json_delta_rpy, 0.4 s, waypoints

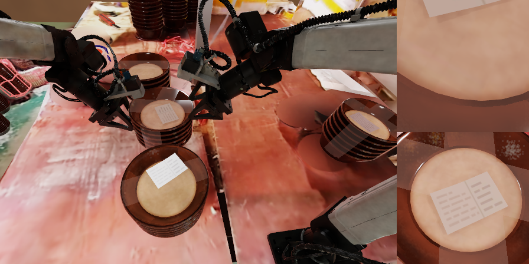R 312 -66 158, 13 73 -67, 99 -11 7, 60. L 335 101 83, -18 -63 -75, -98 8 17, 33. Camera -15 -14 465, 62 -14 -78, -13 -99 7

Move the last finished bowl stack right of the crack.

{"right": {"position": {"x": -14.3, "y": -50.8, "z": -4.6}, "rotation": {"roll": -0.5, "pitch": 1.4, "yaw": 0.8}, "grip": 0.65}, "left": {"position": {"x": -14.8, "y": -97.3, "z": 15.7}, "rotation": {"roll": -10.2, "pitch": 0.5, "yaw": -4.8}, "grip": 0.34}}
